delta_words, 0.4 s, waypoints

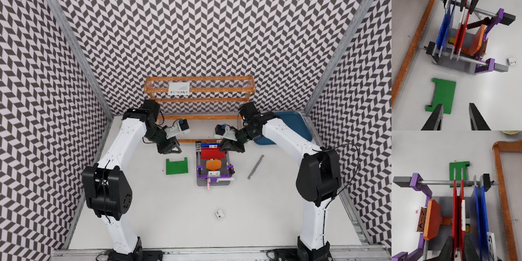R 93 717 491, -71 71 -1, -2 0 100, 14. L -88 679 470, 58 81 7, 27 -11 -96, 33. Camera 875, -2 77 64, 100 2 0

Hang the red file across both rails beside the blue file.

R right 2 down 8 away 1 tipaway 0 close 14 L right 0 tipaway 0 open 1
